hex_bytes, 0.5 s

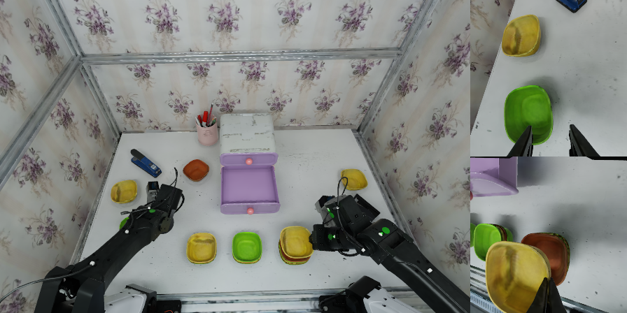R 232 744 298, -34 88 32, 94 34 7, 3. L -280 784 388, -47 75 46, 88 35 33, 39. Camera 877, 0 77 64, 100 0 0

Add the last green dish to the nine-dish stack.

800800800800800800FFF6E38759D578B82F7E2935
